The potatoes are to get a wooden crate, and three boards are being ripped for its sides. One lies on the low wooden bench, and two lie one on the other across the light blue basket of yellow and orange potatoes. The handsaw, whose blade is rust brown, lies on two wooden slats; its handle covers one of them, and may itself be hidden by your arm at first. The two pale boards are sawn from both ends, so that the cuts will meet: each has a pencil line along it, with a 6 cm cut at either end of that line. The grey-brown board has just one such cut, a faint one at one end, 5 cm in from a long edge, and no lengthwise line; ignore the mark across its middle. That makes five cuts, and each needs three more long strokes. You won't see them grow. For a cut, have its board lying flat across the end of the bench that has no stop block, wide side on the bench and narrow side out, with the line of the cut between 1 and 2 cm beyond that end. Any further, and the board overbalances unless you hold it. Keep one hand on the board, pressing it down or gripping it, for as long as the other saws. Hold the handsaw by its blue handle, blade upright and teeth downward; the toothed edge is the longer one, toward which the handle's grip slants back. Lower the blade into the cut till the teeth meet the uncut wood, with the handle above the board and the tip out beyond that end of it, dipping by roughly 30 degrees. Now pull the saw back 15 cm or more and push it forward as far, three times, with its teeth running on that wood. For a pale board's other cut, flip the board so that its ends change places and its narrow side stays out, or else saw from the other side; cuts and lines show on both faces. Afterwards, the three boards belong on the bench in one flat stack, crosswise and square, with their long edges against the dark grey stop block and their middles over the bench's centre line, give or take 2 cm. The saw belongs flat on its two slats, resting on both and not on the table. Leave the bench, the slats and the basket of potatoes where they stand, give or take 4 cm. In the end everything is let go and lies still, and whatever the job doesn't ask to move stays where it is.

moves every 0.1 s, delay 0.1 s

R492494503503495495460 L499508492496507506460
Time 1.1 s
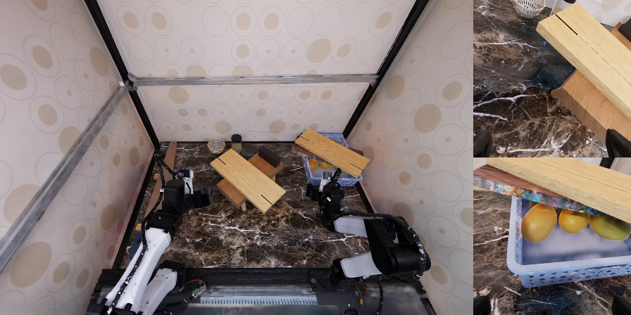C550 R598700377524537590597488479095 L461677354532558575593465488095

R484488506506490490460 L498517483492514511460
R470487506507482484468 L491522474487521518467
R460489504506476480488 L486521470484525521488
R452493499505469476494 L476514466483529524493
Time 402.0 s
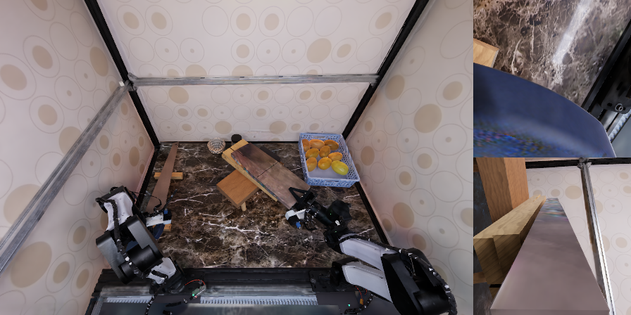C550 R551677354429500570504400504019 L413702312518596479541474413028

L501500496
L501501497
L500501498
hold
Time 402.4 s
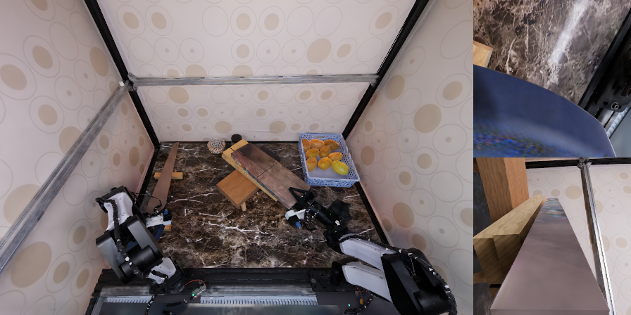C550 R551677354429500570504400504019 L413702311518596477541472413028

hold
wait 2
L493508503503500506490
L487516506506500512490
L484521506507501516490
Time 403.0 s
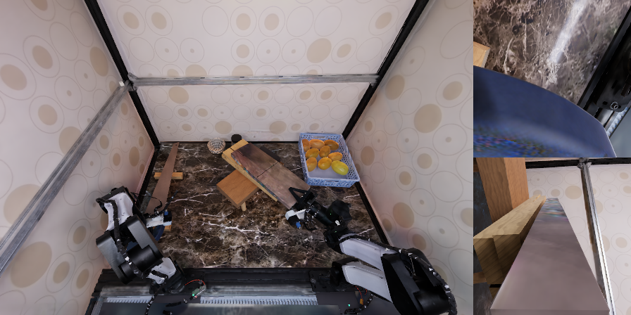C550 R551677354429500570504400504019 L413704310517596477540472413028

L481520507509501519490
L480519508510500520490
L481519510510500520490
L483517511510499518490
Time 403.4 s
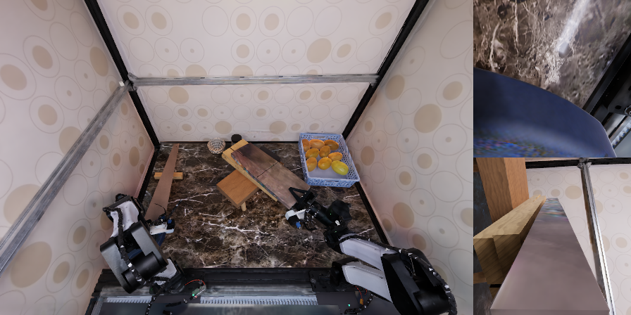C550 R551677354429500570504400504019 L411711307503598479541479411028

L486517511510499516490
L487514512509498513490
L488512512507498512490
L488510514507498511490
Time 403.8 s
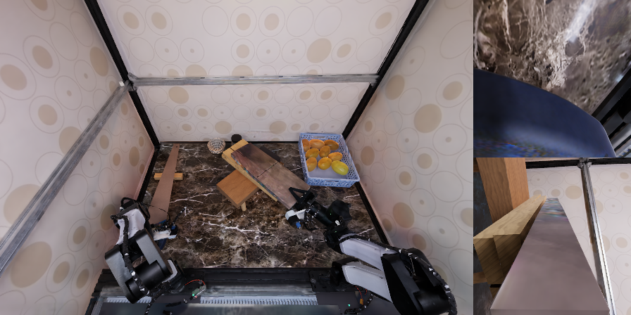C550 R551677354429500570504400504019 L411716306494598481541485410028

L489511513506498510490
R501500500502500499490 L492510512506498508490
R501500500505500497490 L494509510505498507490
R502500500505500497490 L495506510505498506490
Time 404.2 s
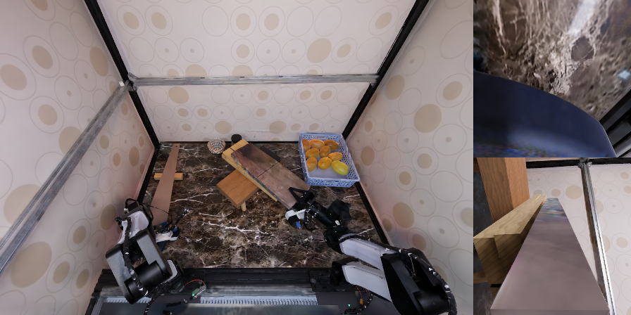C550 R551677355429501570503400504019 L410719305490598481542487410028

R502499500506500497490 L494503510505498505490
R503499501504500498490 L493501512505498504490
R504501502503501499490 L493501512506498504490
R503502502 L493501512506498504517
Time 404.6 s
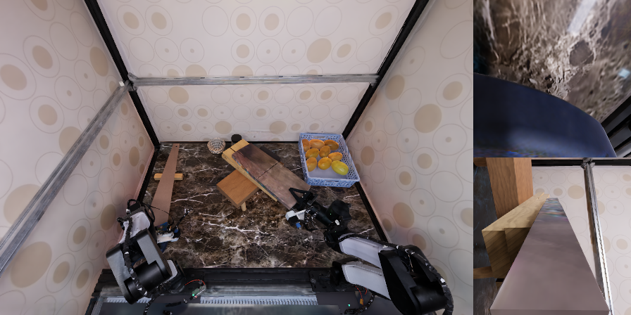C550 R552678355429501570500400501019 L411720305489597480542487410028

R503504501500501499490 L493500512506498504517
R502504500 L493500512506499504515
R502506500 L494500515507499503500
R501506500 L495501515507499502500
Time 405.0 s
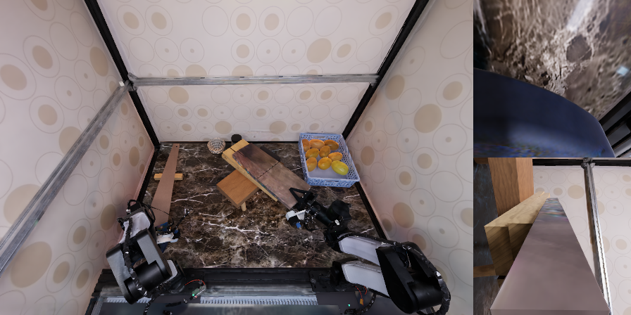C550 R552679355429501570500400501019 L410720304487597479542487410044

R502506500 L496500513507499502500
R502505500 L497500510505499501500
R501505500 L498500508504500501500
R501505500 L502493504502499499500
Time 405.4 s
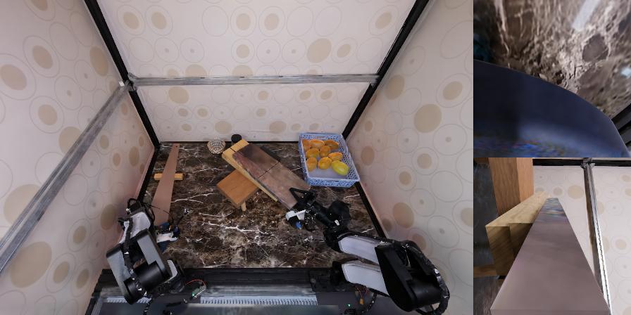C550 R552679355429500570500400500019 L409720306485597482543490410044

R501505500 L507485501500499498500
R501505499 L508476500499499497500
R501504500 L509469499498499497500
R501504500 L509467497497499497500
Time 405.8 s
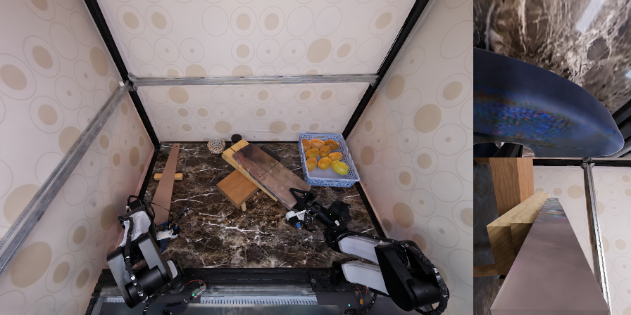C550 R552679355429500570500400500019 L410715308485598485544493410044

R501504500 L509468497497499498500
R501504500 L509474495496499497500
R501504500 L508478494496499497500
R501504500 L507481494496500498500
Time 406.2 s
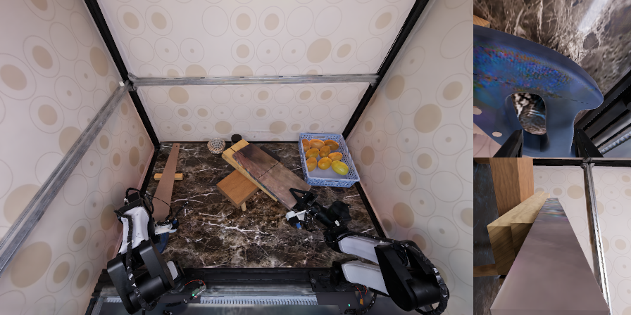C550 R552679355429500570500400500019 L411707310485598486544494411044

R501504500 L505482496497500498500
R500504500 L504484497
R500504500 L503486497498500499500
R500504500 L503488498
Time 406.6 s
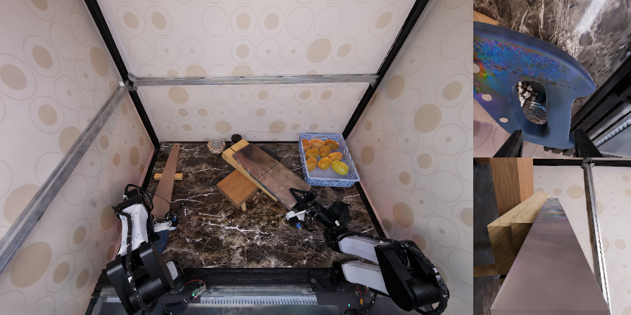C550 R553679355429500570500400500019 L411703311485598486544494411044

R500504500 L503489498499501499500
R500503500 L502489500
R500503500 L502490499499501500500
R500503500 L502492498
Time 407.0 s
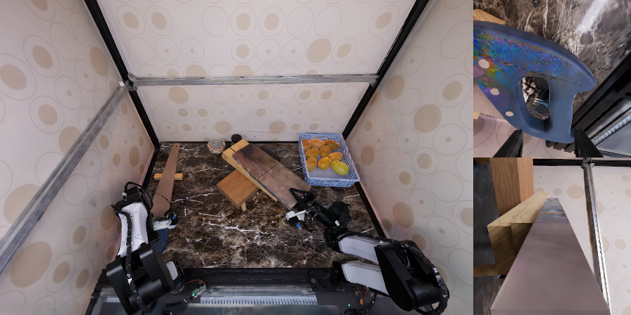C550 R553679355429500570500400500019 L411701312484598487544495410044

R500503500 L502494496
R500503500 L502495496
R500503500 L501495496
R500503500 L501495496
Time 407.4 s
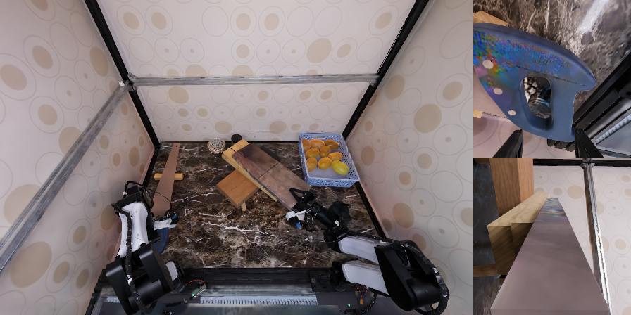C550 R553679355429500570500400500019 L411700312484598487543495410044

R501503500 L501496496
R501503500 L501497497
R500503500 L500499498
R500503500
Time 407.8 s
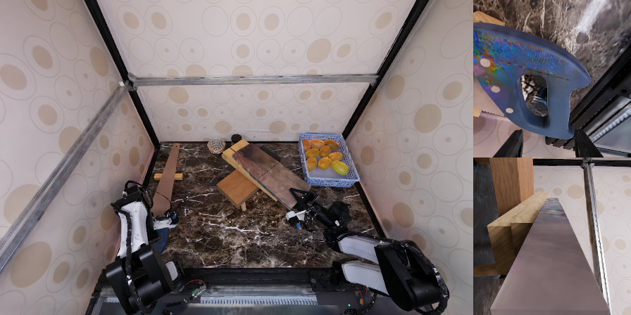C550 R553679355429500570500400500019 L412699311485598486543494410044

R501503500
R500503500
R500503500
R500503500
R500502500 L507494498498497499536
R500502500498500500490 L515487496497494498536
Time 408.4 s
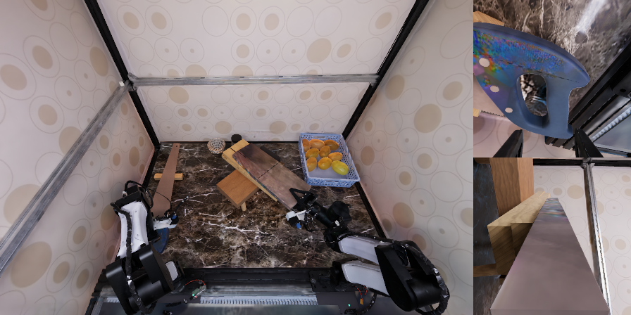C550 R553679355429500570500400500019 L412699311485598485544493410060

R500502500498500500540 L522478501497495498520
R500502500498500500540 L525474504497496499500
R499502500498499500532 L524474508498497499500
R498503499497498500500 L522476509499498499500
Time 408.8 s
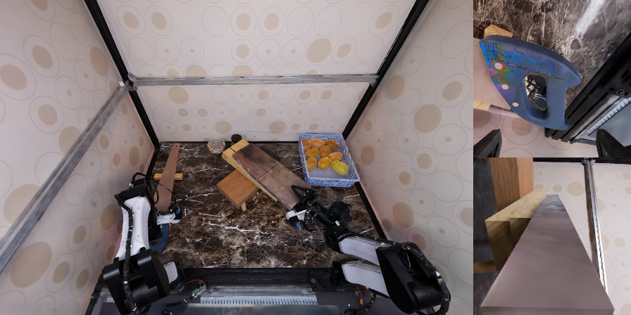C550 R553679355431500572499400499058 L418690315483598486543495410080

R497503498497498500500 L517484507499498498500
R497501498498498501500 L513489506499499498500
R497499499 L509496502
R498499499 L506500501
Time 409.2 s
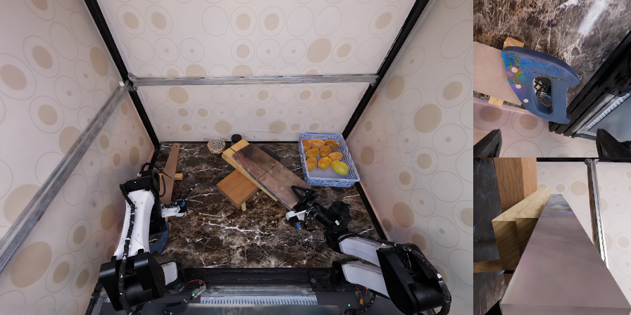C550 R553680355431502572498400501059 L422685318483598487542496410080

R496500489499491501500 L504502499
R493502479497484501500 L503502500
R499501471498480501500 L503502500
R504501466498479501500 L503502500
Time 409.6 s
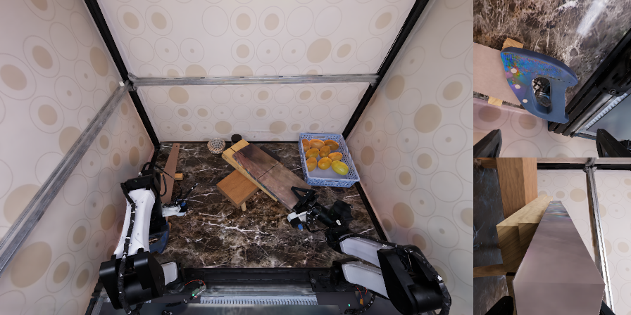C550 R553679352425501566499400501059 L422685318483598486543495410080

R503504471497483501500 L503501500
R504506473497485500500 L502501500
R505507476496487500500
R509506479497490500500
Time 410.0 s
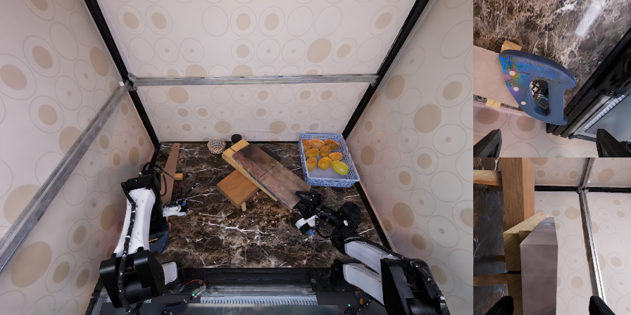C550 R557677347417500556499400500059 L423685318485598486544494410080

R504506482497491500500
R503508485497493500500
R503508488497494500500
R506507489498496500500
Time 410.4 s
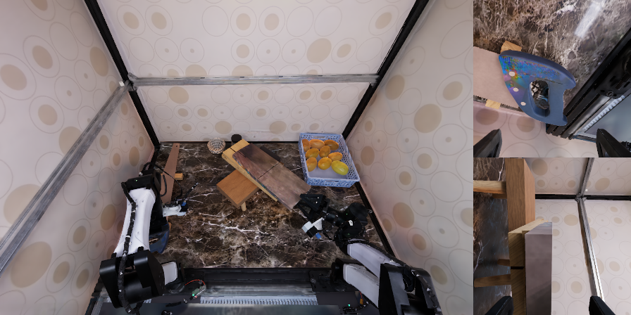C550 R559677343415500552500400500059 L423685318485598486544494410080

R505506490499496500500
R505506492499498500500
R506506494
R504505495
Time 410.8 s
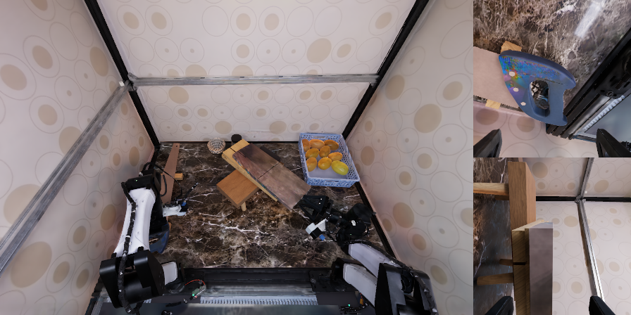C550 R562677342414500551500400500059 L423685318485598486544494410080

R502505496
R499505496
R500505497
R500505497
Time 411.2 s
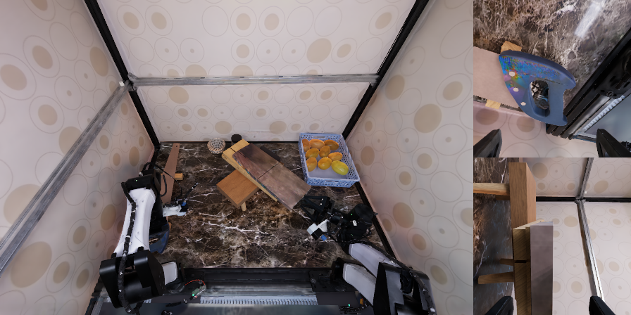C550 R562677342414500550500400500059 L423685318485598486544494410080

R500505497499500500460
R500505498499500500460
R500503498499500500460
R500501500500501500480
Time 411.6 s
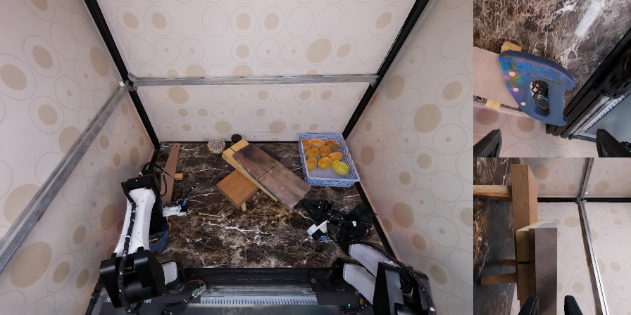C550 R562678341413500550500400501006 L423685318485598486544494410080

R500501500500501500494
hold
hold
hold
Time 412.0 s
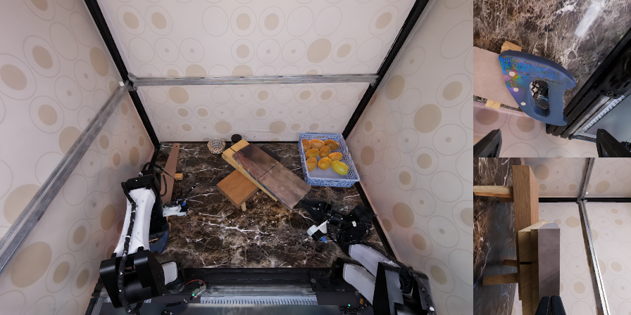C550 R562679341413501550500400501000 L423685318485598486544494410080

hold
hold
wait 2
R500499506500503500500
R499498511501505500500
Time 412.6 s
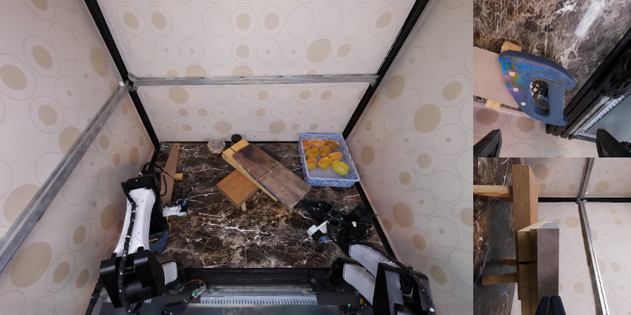C550 R562678341414501551500400501000 L423685318485598486544494410080

R498498514501506500500
R497498515501506500500
R495497513501504500500
R493496511501502500500
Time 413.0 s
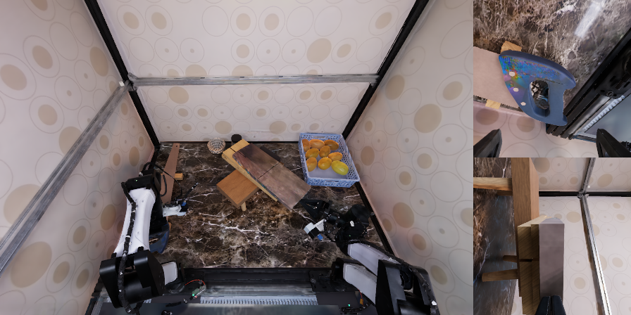C550 R561680344416501555500400502000 L423685318485598486544494410080

R495495508
R497494507
R499494506
R499494506
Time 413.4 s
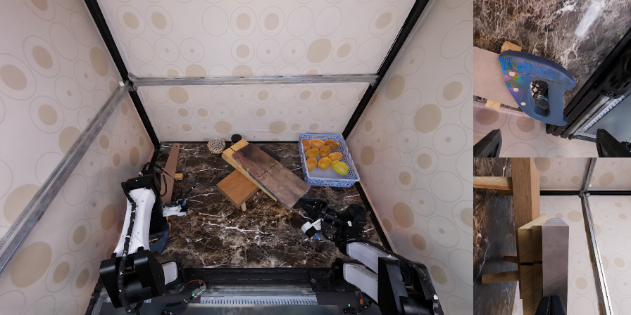C550 R559680345416501555500400502000 L423685318485598486544494410080

R500494505
R500494505
R500494505
R500495504
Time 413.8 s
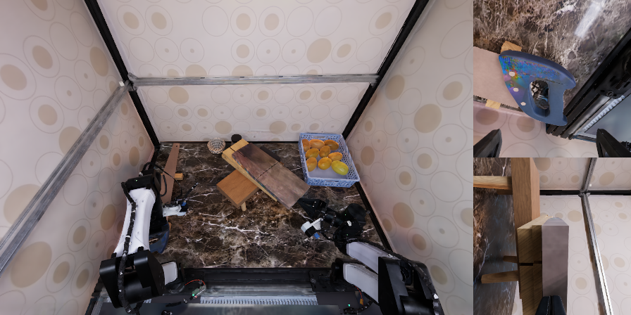C550 R559680345416501555499400502000 L423685318485598486544494410080

R500496503
R500497501
R500497500
R500498500
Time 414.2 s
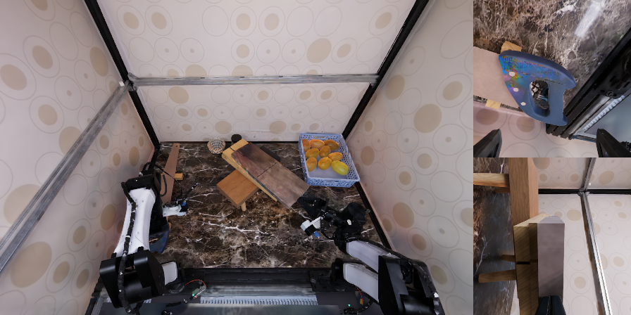C550 R559679346417501555500400501000 L423685318485598486544494410080

hold
hold
R501499498
R503499496
R503500496
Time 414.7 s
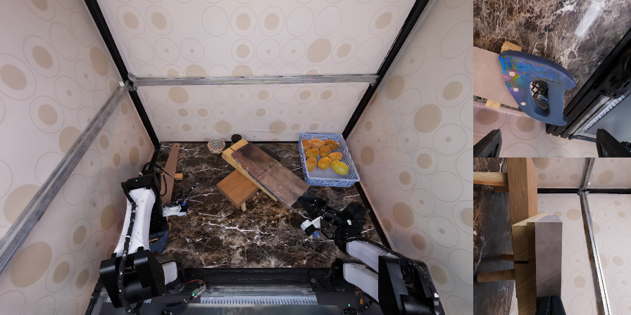C550 R559678346417500556500400500000 L423685318485598486544494410080

R501502496
R501505497497499500540
R501505497497499500540
R501505497497499500527
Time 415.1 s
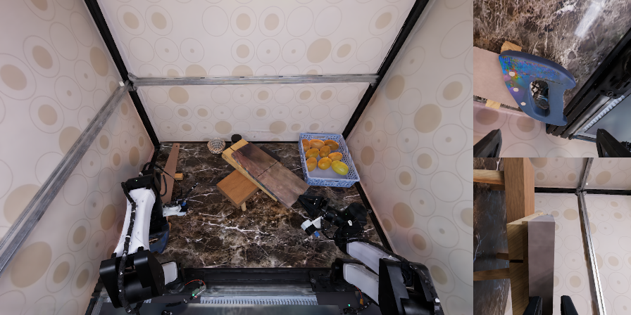C550 R560677346417499556499400498039 L423685318485598486544494410080

R501506497496498500500
R500507498496498500500
R499505497
R499503498
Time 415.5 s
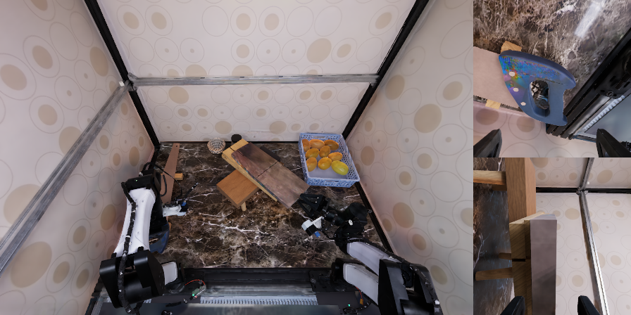C550 R560678346417501556500400501041 L423685318485598486544494410080

R499502499
R503502503500505500500
R506502508500511500500
R505501508501512500500
